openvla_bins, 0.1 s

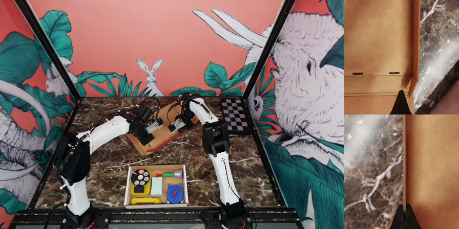R 46 97 999, -30 71 63, -61 -66 44, 3. L -119 134 904, 24 47 85, 61 61 -51, 0. Camera 870, 0 -64 -77

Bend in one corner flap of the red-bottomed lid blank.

128 128 128 128 128 128 0 131 138 124 128 128 129 0
